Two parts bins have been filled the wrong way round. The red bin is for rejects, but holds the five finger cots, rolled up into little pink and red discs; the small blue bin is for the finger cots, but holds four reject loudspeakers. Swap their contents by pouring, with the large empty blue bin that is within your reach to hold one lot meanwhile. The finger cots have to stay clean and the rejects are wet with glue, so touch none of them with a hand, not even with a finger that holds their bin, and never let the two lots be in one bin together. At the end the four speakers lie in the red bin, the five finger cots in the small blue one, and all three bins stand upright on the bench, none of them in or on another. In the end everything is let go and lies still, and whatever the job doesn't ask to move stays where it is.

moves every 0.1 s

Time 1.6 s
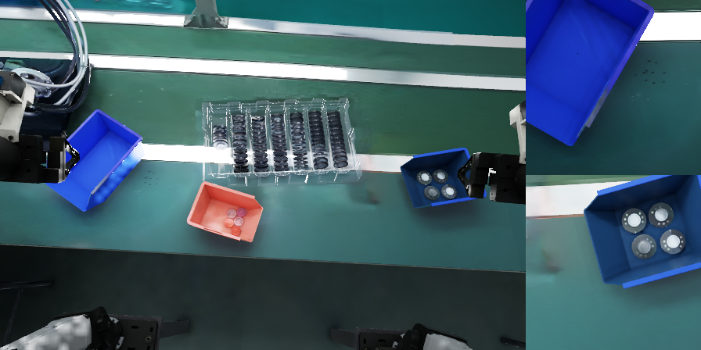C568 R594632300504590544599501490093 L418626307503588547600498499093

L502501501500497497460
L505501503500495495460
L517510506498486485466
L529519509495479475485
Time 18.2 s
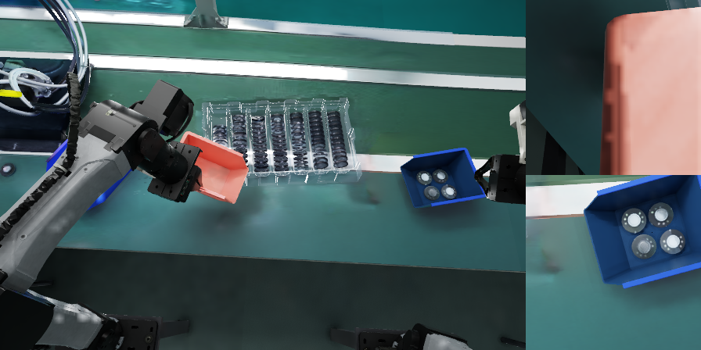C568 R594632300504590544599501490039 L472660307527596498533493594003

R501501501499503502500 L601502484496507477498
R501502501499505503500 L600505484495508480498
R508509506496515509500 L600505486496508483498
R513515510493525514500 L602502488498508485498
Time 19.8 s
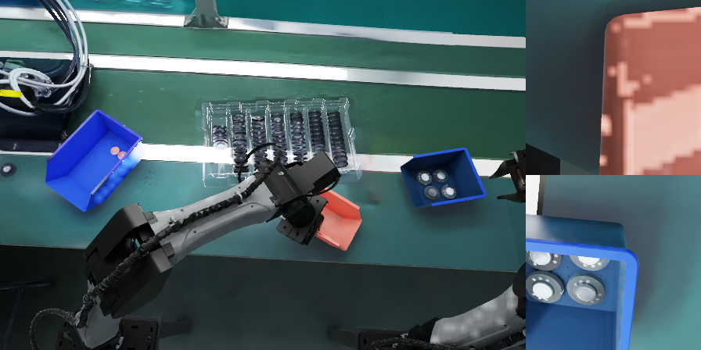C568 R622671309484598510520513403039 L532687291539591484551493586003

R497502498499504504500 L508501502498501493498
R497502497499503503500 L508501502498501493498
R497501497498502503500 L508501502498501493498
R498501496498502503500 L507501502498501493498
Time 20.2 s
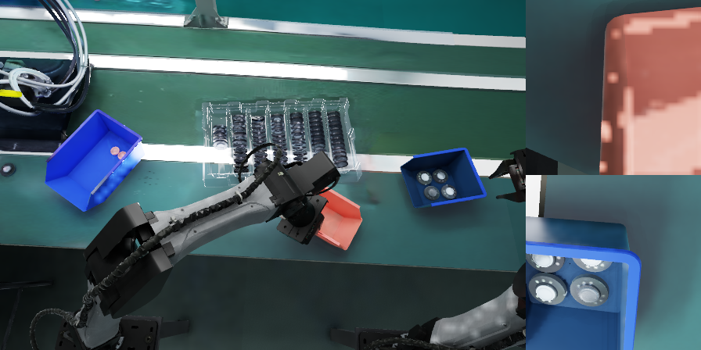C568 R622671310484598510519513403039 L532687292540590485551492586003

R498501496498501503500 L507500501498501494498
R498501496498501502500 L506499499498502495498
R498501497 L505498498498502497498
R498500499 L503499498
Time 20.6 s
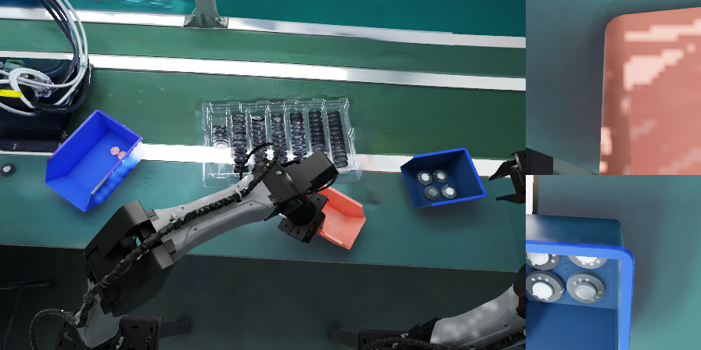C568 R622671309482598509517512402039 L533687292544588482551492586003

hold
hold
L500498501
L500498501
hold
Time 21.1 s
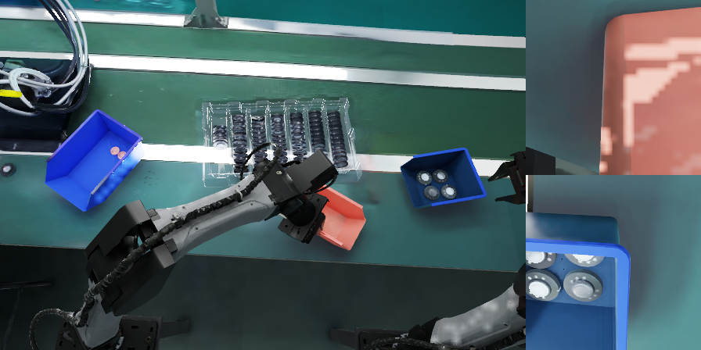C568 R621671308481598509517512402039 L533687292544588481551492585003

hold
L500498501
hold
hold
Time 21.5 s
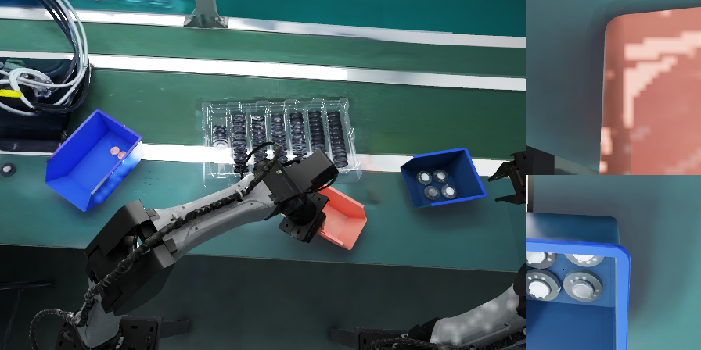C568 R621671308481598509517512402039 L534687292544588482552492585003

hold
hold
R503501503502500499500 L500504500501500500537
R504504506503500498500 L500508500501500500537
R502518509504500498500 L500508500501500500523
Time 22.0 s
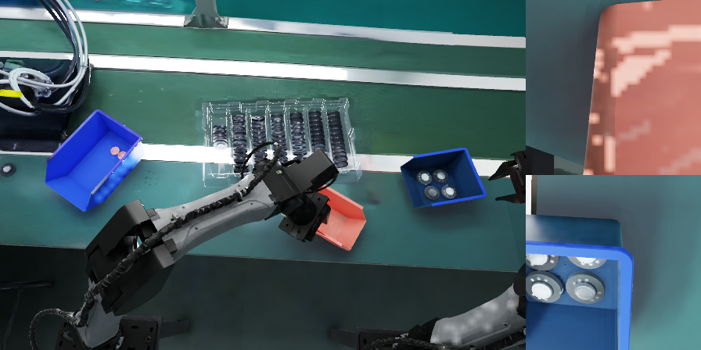C568 R622672309482598510517513402039 L534687292545587482552491585038

R500532510505501497500 L499508499
R494544506502501499500 L497509498
R491546505 L496510497
R491536508503499499500 L494509496499500503500
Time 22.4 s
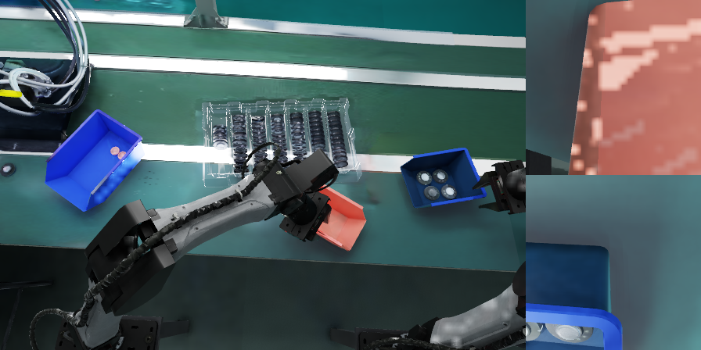C568 R620685308481598508515511402039 L534687292545587482552490585038

R492531506 L493506496498500503500
R496520506503500499500 L487495498498501503500
R496515503 L480485498498502504500
R496509503 L469468506502506504500
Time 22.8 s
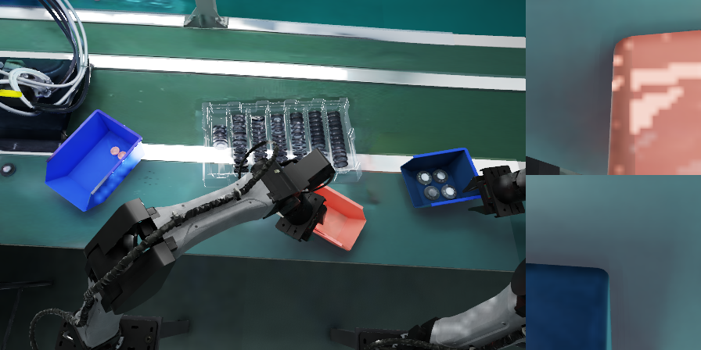C568 R619691309482598510515512402039 L531689293542589480553494585038

R496507502 L462450514506510503500
R496505501 L453437532516518501500
R496505500 L445433546525525501500
R495505499 L431447552529532505500
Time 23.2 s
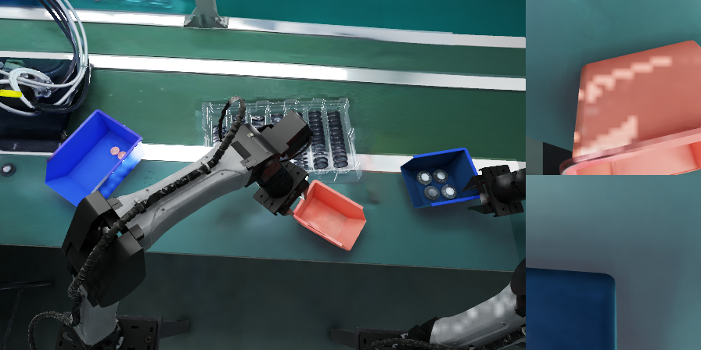C568 R618692310482598510515513402039 L519674306540591487564482575038

R496504499 L421461552530536511500
R497502499 L413473546528541515500
L410475542527544518500
L407476535524547520500
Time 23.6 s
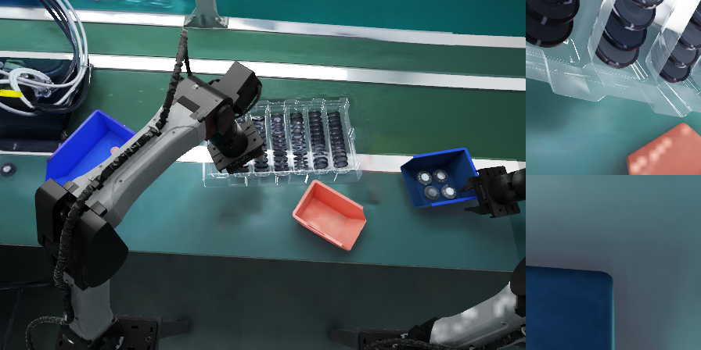C568 R618693309482598510516513402039 L494668325528596500587475543038

L405476531521548521500
L402477523517550523500
L401478518514552524500
L400480511509553524500
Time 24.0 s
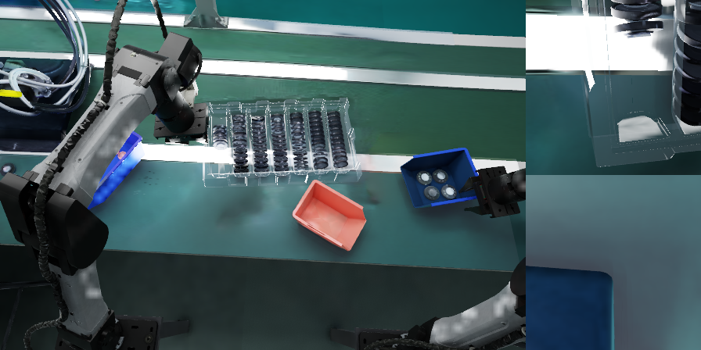C568 R618693309482598510516513402039 L465665336512599507599488499038

L401480507506553524500
L409485501503547522500
L416491497501541519500
L442494492500530514500
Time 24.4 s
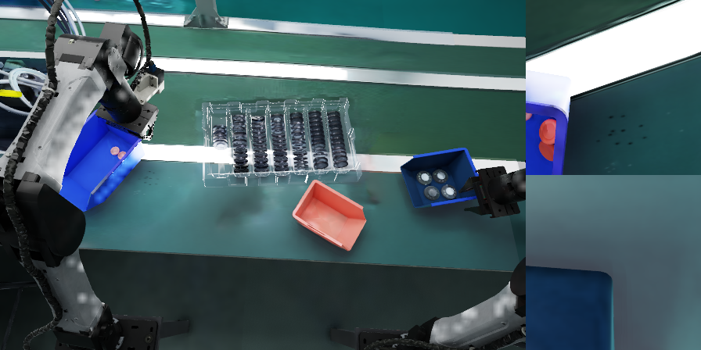C568 R617693309482598510516513402039 L436665339496600506592506461038

L463494489499520510500
L484491493501512506500
L494487497503508503500
L498486498504504502500
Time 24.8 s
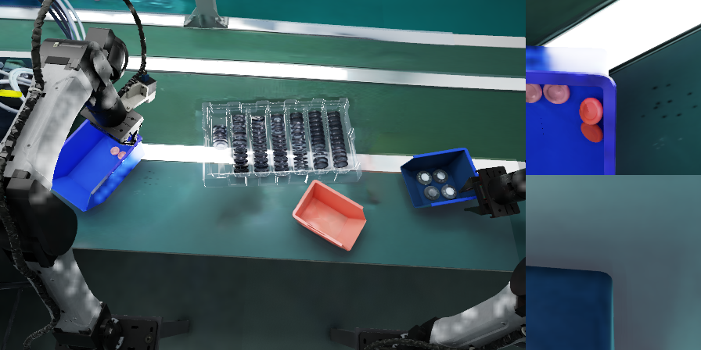C568 R617693309482598510516513402039 L430667337492600503586508450038

L499486498504503502500
L499486498504502502500
L499486498504501502500
L500488498504501501500
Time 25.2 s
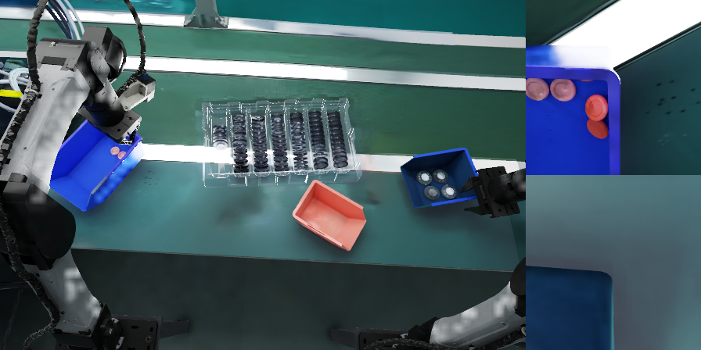C568 R617693309482598510516513402039 L429665337492599506585510448038

L500492498
hold
L500502501
L500503501
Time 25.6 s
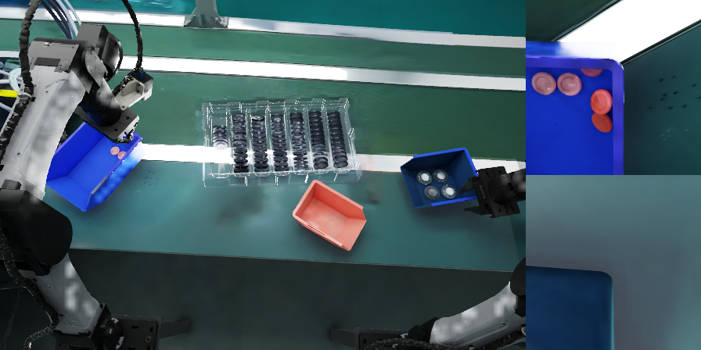C568 R617693309482598510516513402039 L429663337491599508585512448038

L500503501
L501503501
L501503500
L500503500
L500503500
L500502500
L501502500
L500502500
L500502500
L500502500
L501502500
L500502500
L500502500
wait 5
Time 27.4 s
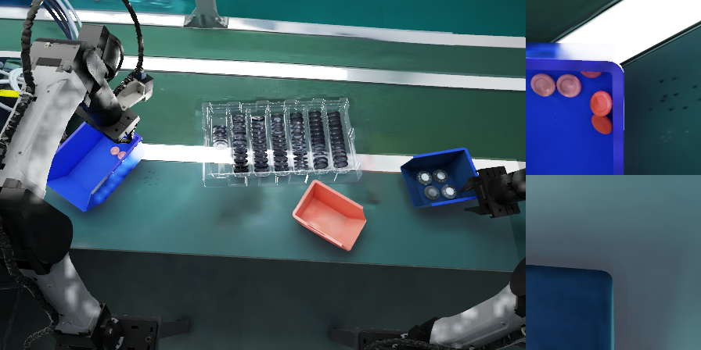C568 R617692309482598510516513402039 L429663337491599508585511448038

R500500500499499500461
R500500500499500500461
R501500501499500500484
hold
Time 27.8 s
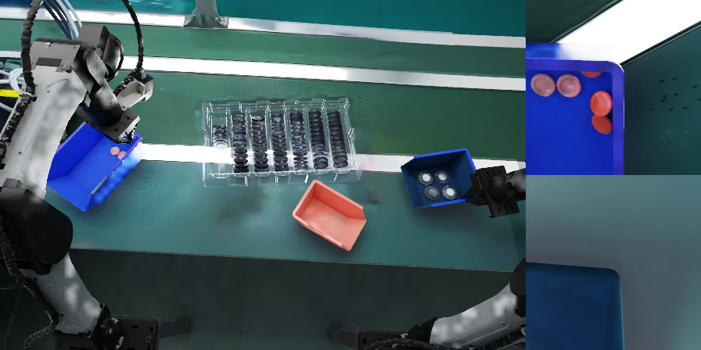C568 R617692310481598511515514402002 L429663337491599508585511448038

hold
hold
hold
R502501502
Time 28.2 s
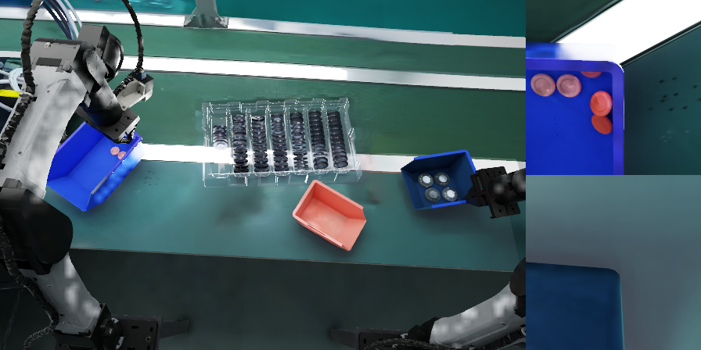C568 R617692309482598509515512402002 L429663337491599508585511448038

R502501503
R501502503
R500501502
R499500501
R498493498499500501498
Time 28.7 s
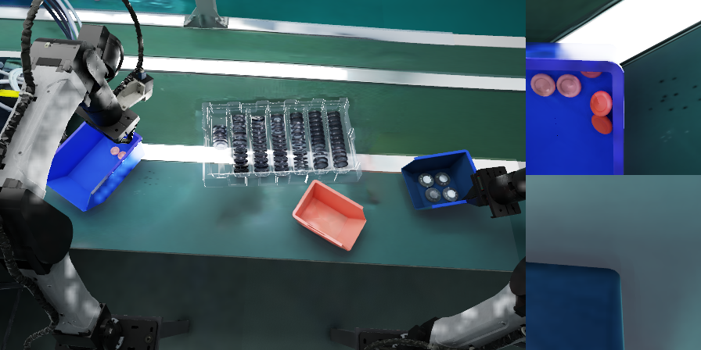C568 R617692309482598508515511402002 L429663337491599508585511448038

R497486496498500502498
R496472496
R496462495498500502498
R497455496499500501498
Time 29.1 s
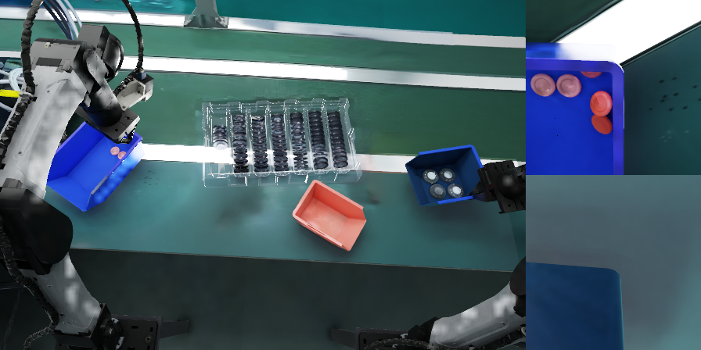C568 R618684309481598507515510402002 L429663337491599508585511448038

R497450497500500501498
R497459497501500500498
R497469497502500500498
R496483495
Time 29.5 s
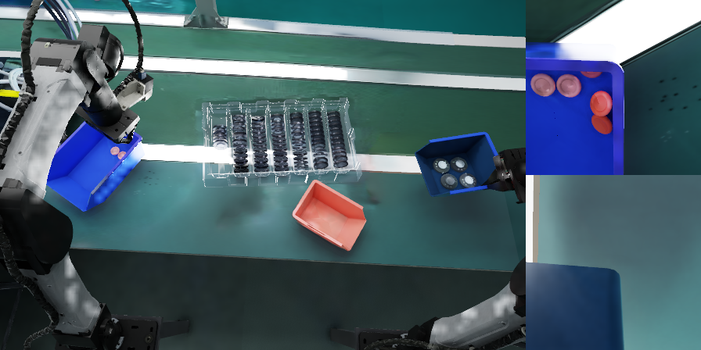C568 R619674311482598508516511402002 L429663337491599508585511448038

R496488495
R497490497
R498490499
R499490500503499499498
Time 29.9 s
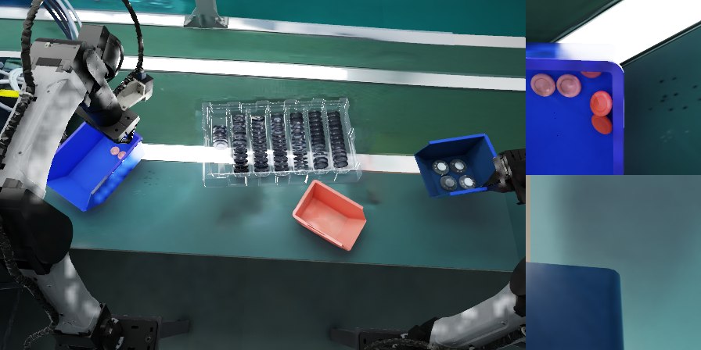C568 R618674310481598507515510402002 L429663337491599508585511448038

R499490500503500499498
R499490500503500499498
R499492500503500499498
R499495501
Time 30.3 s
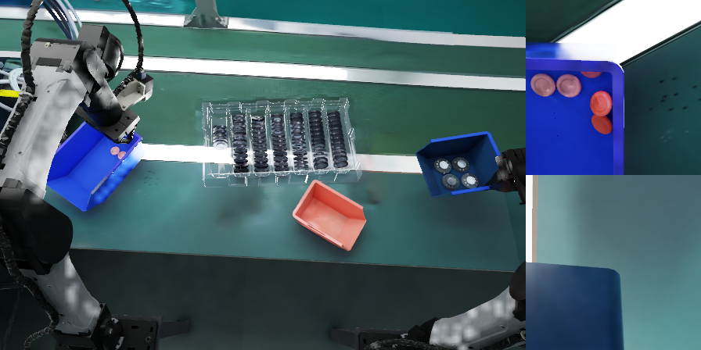C568 R618671309482598509516512402002 L429663337491599508585511448038

hold
R500502501
R500502501
R500502501
R500502501
R500502501
R500502500
R500502500
R500502500
R500502500
R500502500
R500502500
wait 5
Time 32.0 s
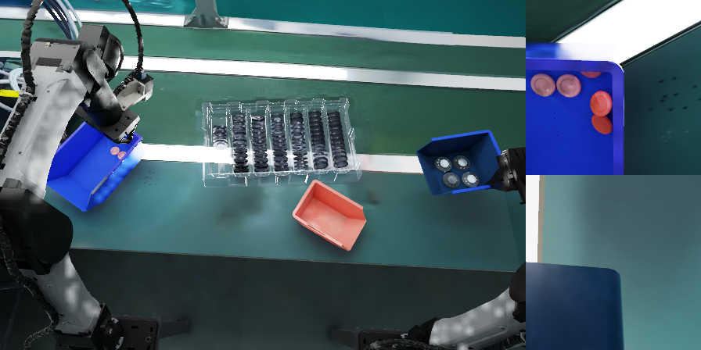C568 R618671310482598510516513402002 L429663337491599508585511448038

hold
R497502499499498500498
R495501500
R477499501499489500498
R460497502499481500498
R443494507500471497498
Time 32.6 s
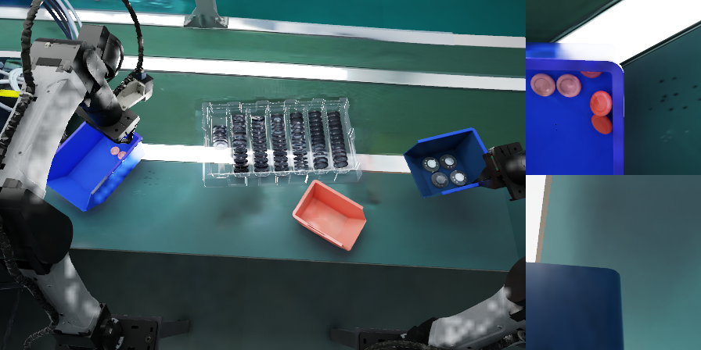C568 R610672312480598507528512405002 L429663337491599508585511448038

R437489510502465493498
R440482513509464485498
R446478515515466479498
R454475514523471474498
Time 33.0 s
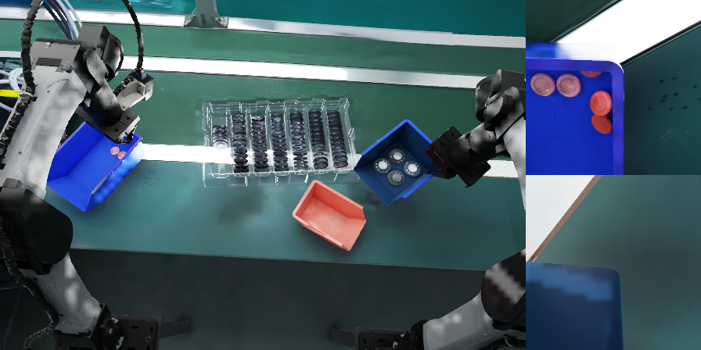C568 R589670317486599505560513421002 L429663337491599508585511448038

R460473516528476472498
R464477511530481475498
R467479509530484478498
R479485507523490484498
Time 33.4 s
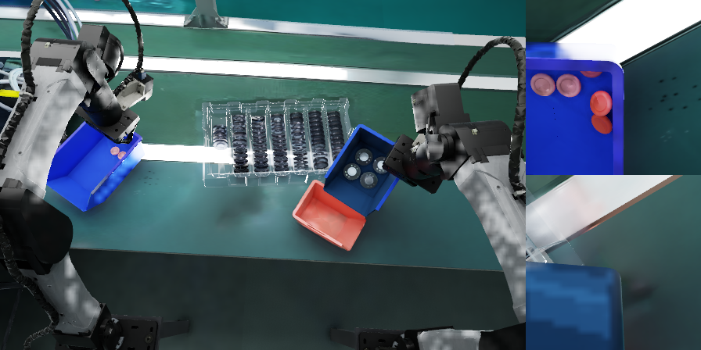C568 R569665315504596528585511448002 L429663337491599508585511448038

R489487507518495489498
R500488512513500493498
R506490512510502495498
R507489511509503496498
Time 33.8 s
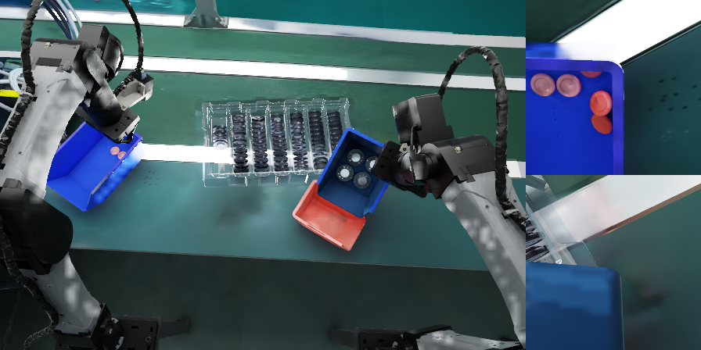C568 R567665316507594534588510453002 L429663337491599508585511448038

R506490510508503497498
R506490509507503497498
R506490508507502497498
R504490507506502498498
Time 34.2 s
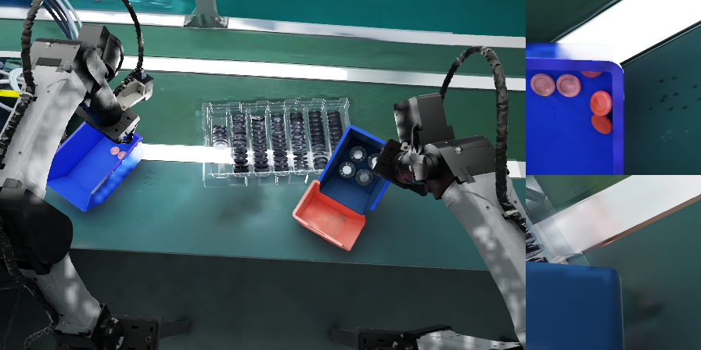C568 R568663317510592537588510453002 L429663337491599508585511448038

R503493505505502499498
R502496503
hold
hold
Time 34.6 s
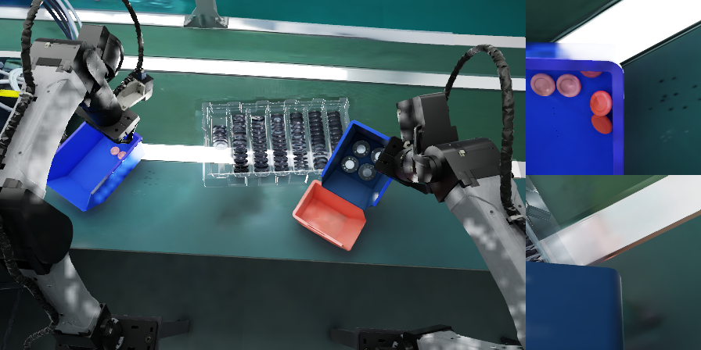C568 R569662318511591541587510452002 L429663337491599508585511448038

hold
hold
hold
hold
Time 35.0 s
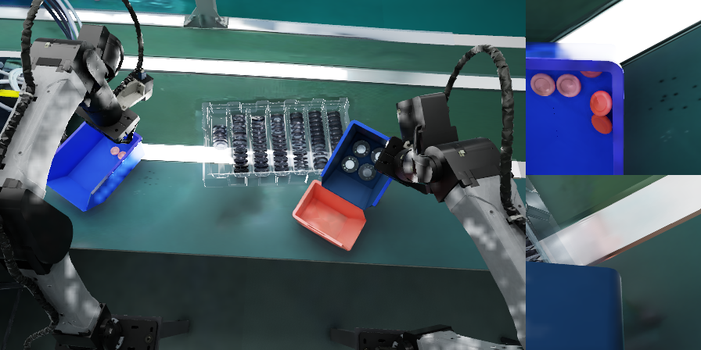C568 R569662318511591541587511452002 L429663337491599508585511448038

R500499501501500499498
R501498503503501498498
R501492502510502494498
R501487500516503490498
R498481493523503487498
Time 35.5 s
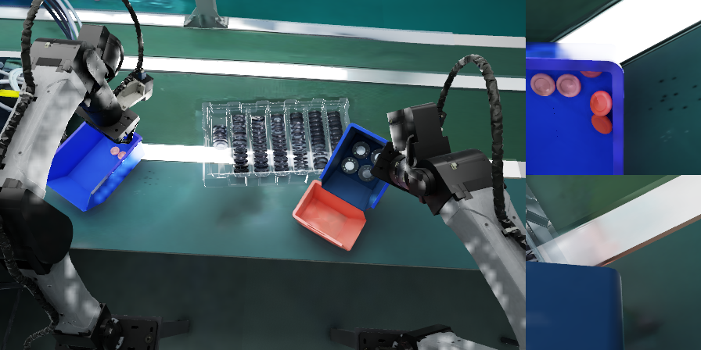C568 R568661317517586547588508453002 L429663337491599508585511448038

R497476491527503485498
R496475490529504485498
R497475491529505485498
R498477492529506485498
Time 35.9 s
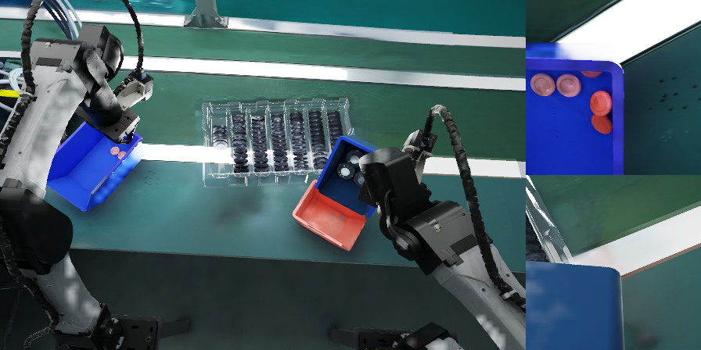C568 R563657310527569567591506458002 L429663337491599508585511448038

R499478491529507486498
R499479491529508487498
R499478490529508488498
R497478489529508488498
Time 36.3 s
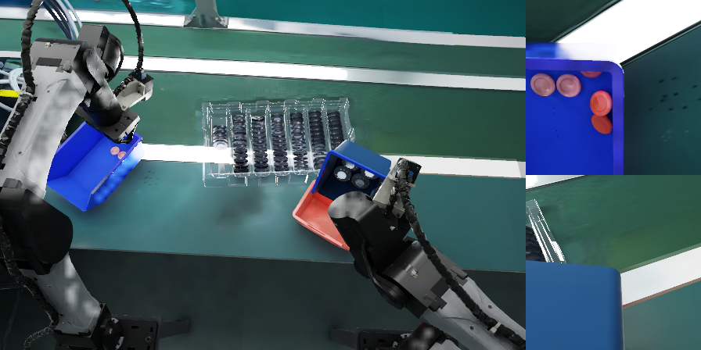C568 R559655305534547581592502460002 L429663337491599508585511448038

R497478487530508489498
R497484486527506489498
R497488485524506490498
R500491489518505492498
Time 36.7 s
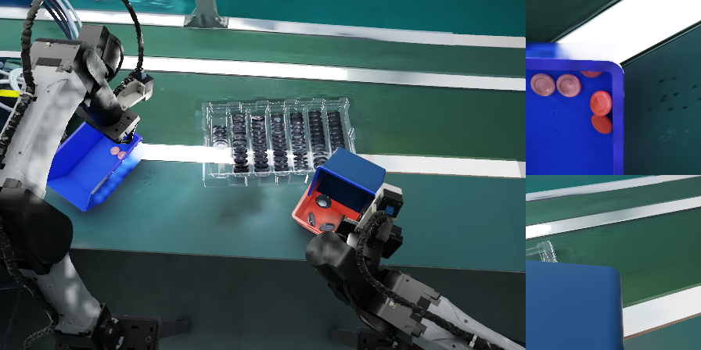C568 R555654300537524590592501462002 L429663337491599508585511448038

R501493493512504493498
R504495497507504495498
R504494499504504496498
R504495499503503496498
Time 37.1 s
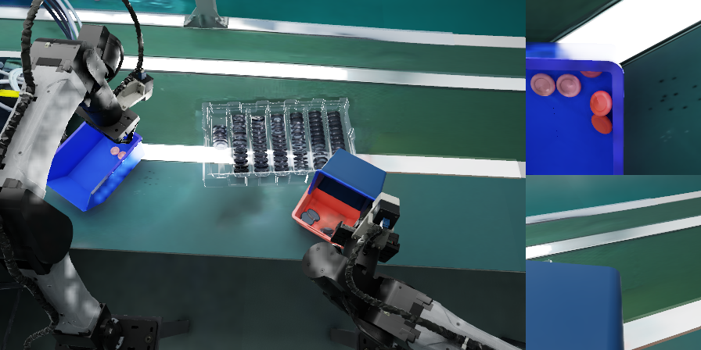C568 R555653299539517591592502460002 L429663337491599507585511448038

R503497499502503496498
R502501500498501496498
R502506501494499496498
R503511506483497500498
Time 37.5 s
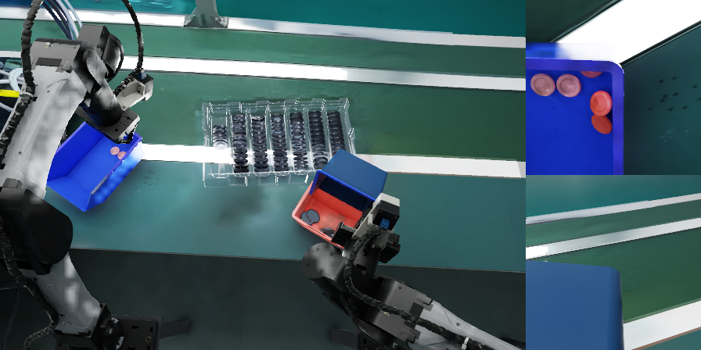C568 R555653299539518590592499461002 L429663337491599507585511448038

R502515512474495506498
R506513519465496514498
R509515521459496519498
R504519514453497522498
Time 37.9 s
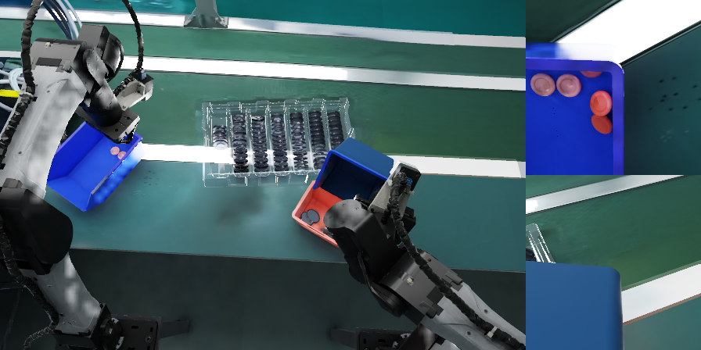C568 R560653305537542583591503459002 L429663337491599507585511448038

R495523504450496524498
R472524492448493526498
R457523482446491527498
R439522475446490527498
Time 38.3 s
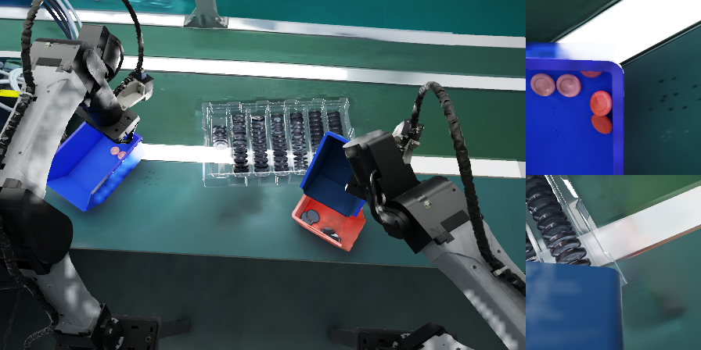C568 R553656311516583553591509459002 L429663337491599507585511448038

R430521471446489526498
R423522468447488522498
R419521467449487519498
R415523469458485513498
